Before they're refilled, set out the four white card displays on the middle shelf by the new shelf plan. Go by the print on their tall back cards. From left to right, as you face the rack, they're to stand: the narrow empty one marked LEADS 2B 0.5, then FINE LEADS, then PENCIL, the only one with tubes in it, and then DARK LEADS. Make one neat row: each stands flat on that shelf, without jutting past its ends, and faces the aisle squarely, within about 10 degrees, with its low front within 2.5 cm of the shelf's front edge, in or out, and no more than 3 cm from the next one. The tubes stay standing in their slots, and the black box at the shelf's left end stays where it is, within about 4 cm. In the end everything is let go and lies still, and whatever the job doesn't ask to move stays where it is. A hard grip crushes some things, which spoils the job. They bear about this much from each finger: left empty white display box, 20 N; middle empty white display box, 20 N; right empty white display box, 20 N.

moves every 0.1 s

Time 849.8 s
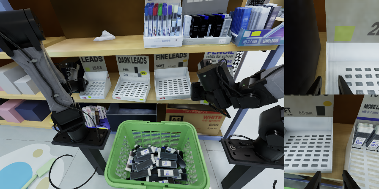C538 R549578362500540592600498501039 L406586400511539592599497489030

L499487468505503501500
L499482465507503501500
L499482471507503501500
L500486477505503500500
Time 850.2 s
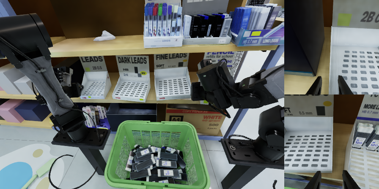C538 R549578362500540592600498501039 L404585388509538592600495493030

L502487486503504500500
L501485491502504500500
L505487494500504501500
L506488497498502503500
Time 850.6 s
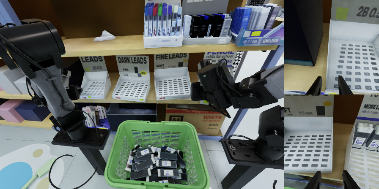C538 R549578362500540592600498501039 L405586383510541591599491492030

L509490499495502504500
L510492501493500506500
L519495502490501507500
L526495503489501509500
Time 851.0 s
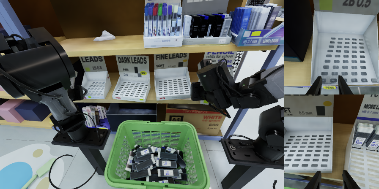C538 R549578362500540592600498501039 L414588381515550585599493487030

L530491505491503511500
L529487506494502512500
L515485507497498510500
L514478510502497510500
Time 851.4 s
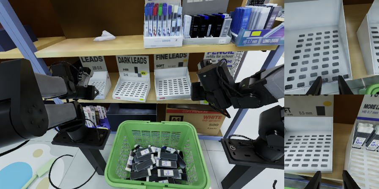C538 R549578362500540592600498501039 L427590380520561577597501475030

L516472514506498511500
L514468516509499509500
L519458523516498505500
L524448530522497502500
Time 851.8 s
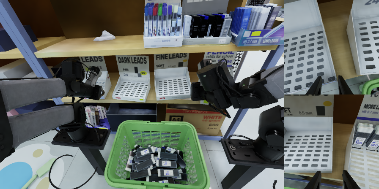C538 R549578362500540592600498501039 L435590379520564574594508468030

L535446530523497499500
L536444532524494494500
L527447531521490491500
L528448530520487487500
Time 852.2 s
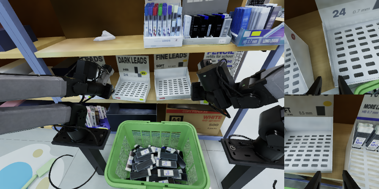C538 R549578362500540592600498501039 L449588380524561575591513460030

L533447528520486484500
L540446526520487481500
L542447525519485479500
L543448523519484477500
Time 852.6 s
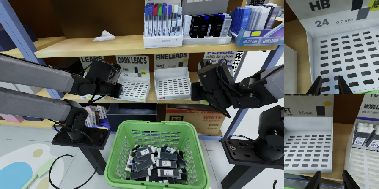C538 R549578362500540592600498501039 L461587380524559577592512462030

L547448521518484475500
L536449521517485476500
L538451519517485475500
L542453515517485475500
